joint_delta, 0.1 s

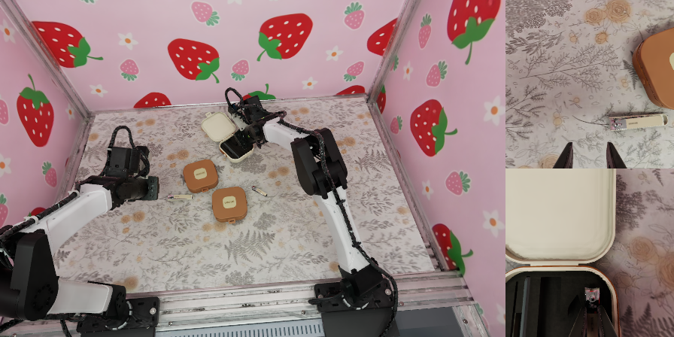R joints 24 141 110 -23 -7 -10, 551 -41 30, 50 35 -79, 59 -81 1, 11. L joints -12 82 46 -23 -3 -4, 331 244 90, 51 -6 -86, -11 -99 0, 28. Camera -136 -45 849, 56 -2 -83, -7 -100 -2

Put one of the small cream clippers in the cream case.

R496478474484499496495 L500500500500500500501
